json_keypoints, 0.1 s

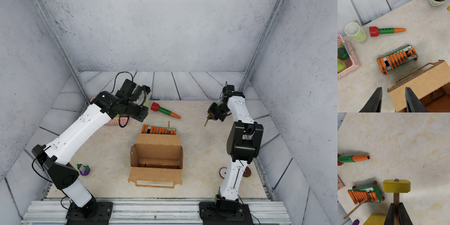R 454 -299 159, 28 35 -89, -48 -75 -45, 7. L 348 61 317, 55 -28 -79, -50 -86 -5, 34. Camera -145 -56 875, 66 0 -75, 0 -100 1
{"right": {"points": [419.6, -341.0, 265.6, 460.1, -288.5, 164.7, 447.3, -308.6, 152.6]}, "left": {"points": [281.9, 93.8, 411.3, 334.4, 37.3, 315.5, 361.6, 84.3, 318.1]}}

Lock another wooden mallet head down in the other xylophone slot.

{"right": {"points": [415.0, -309.2, 306.4, 455.6, -243.0, 214.3, 445.3, -255.7, 202.8]}, "left": {"points": [295.9, 64.2, 424.6, 348.2, 4.9, 329.5, 378.6, 56.5, 333.0]}}
